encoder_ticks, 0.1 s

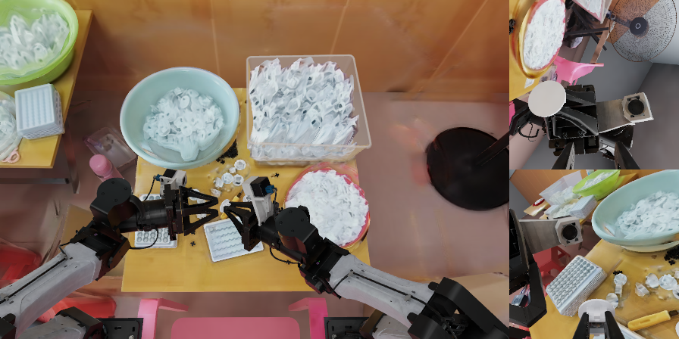R joints 48 80 29 33 -8 23, 254 6 159, 53 79 -30, 67 -61 -42, 14. L joints -26 75 28 34 53 -102, 241 41 206, 17 -98 -13, 40 -5 92, 35. Camera 8 -32 927, 40 -2 -92, 0 -100 2
2593,2960,2374,2429,1956,2312,14,1749,2904,2370,2435,2655,882,35

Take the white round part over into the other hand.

2593,2952,2374,2461,1955,2316,7,1783,2895,2355,2368,2622,892,48
